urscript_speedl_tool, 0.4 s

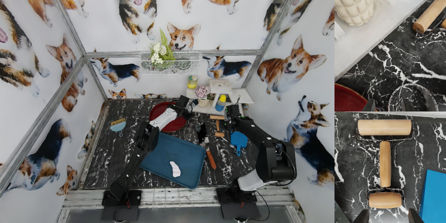R 358 765 509, 7 87 48, 99 -1 -13, 45. L 161 791 633, 58 71 39, 55 1 -84, 31. Camera 875, -1 77 64, 100 2 0

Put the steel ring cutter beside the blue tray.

speedl(in_tool([0.000, 0.000, 0.003, 0.00, 0.00, 0.00]), a=5) # right
rq_move(128) # right
speedl(in_tool([-0.026, -0.002, 0.050, -0.05, 0.00, 0.02]), a=5) # left
rq_move(170) # left
